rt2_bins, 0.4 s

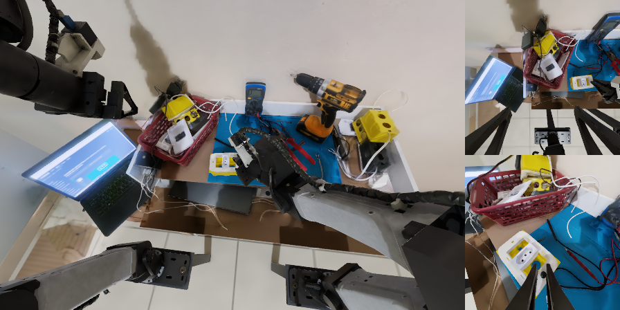R 313 27 77, 56 61 -55, 74 -68 0, 15. L 281 277 314, 48 1 -88, -1 -100 -2, 93. Camera 54 -8 561, 48 9 -87, 11 -99 -5

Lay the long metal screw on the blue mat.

0 128 129 129 129 127 128 255 128 128 128 128 128 128 0
